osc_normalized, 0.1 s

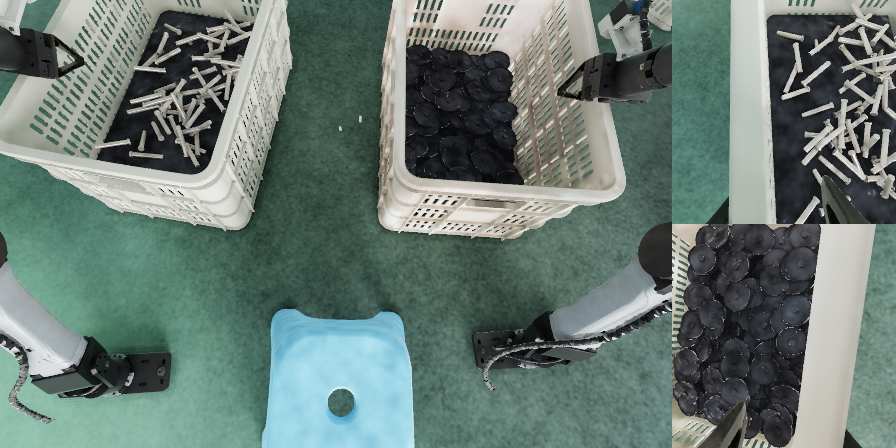R 438 -471 244, 42 14 -89, 0 -99 -16, 51. L 528 427 253, 57 -23 -79, -28 -96 8, 51. Camera 56 -1 732, 30 -5 -95, -6 -100 3

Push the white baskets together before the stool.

[0.014, 0.053, 0.003, 0.002, 0.001, 0.011, -0.07, -0.014, -0.069, 0.009, -0.006, 0.011, 0.002, -0.06]
